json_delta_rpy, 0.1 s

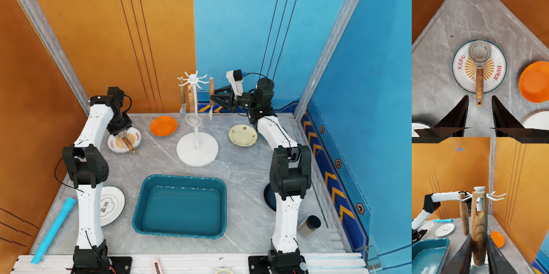R 509 -88 354, 16 99 6, 99 -16 -3, 23. L 533 332 127, 29 17 -94, 62 -78 5, 40. Camera -124 -54 868, 64 0 -77, -1 -100 0

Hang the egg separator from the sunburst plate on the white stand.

{"right": {"grip": 0.20}}
